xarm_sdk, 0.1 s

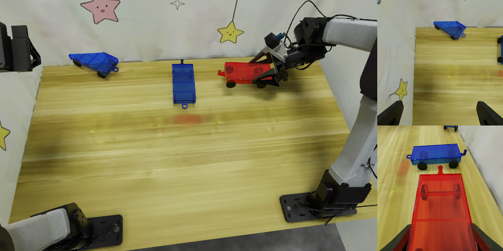R 407 -209 82, 7 84 -53, 99 -10 -3, 71. L 274 348 315, 50 -2 -86, 0 -100 2, 92. Camera -38 87 631, 44 -11 -89, -12 -99 6
right.set_servo_cartesian([407.4, -208.9, 82.4, -177.0, -57.7, 81.8])
right.set_gripper_position(655)
left.set_servo_cartesian([274.4, 348.5, 314.6, 178.9, -30.2, 0.5])
left.set_gripper_position(850)

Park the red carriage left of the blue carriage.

right.set_servo_cartesian([408.3, -209.0, 88.7, -178.8, -57.7, 83.3])
right.set_gripper_position(276)
left.set_servo_cartesian([274.4, 348.4, 314.7, 178.9, -30.3, 0.4])
